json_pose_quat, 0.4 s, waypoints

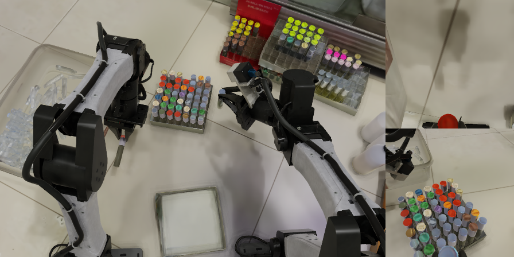R 353 -93 172, 59 70 -39, 76 -65 -1, 14. L 293 157 86, -34 17 -92, -22 -97 -10, 14. Camera -19 0 845, 39 -2 -92, -4 -100 0
{"right": {"position": [0.353, -0.093, 0.172], "rotation": [0.237, -0.758, -0.345, -0.500], "gripper": 0.014}, "left": {"position": [0.293, 0.157, 0.086], "rotation": [0.069, -0.976, 0.101, 0.181], "gripper": 0.014}}

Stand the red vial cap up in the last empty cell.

{"right": {"gripper": 0.008}, "left": {"position": [0.323, 0.129, 0.137], "rotation": [-0.016, -0.982, 0.187, 0.030], "gripper": 0.008}}
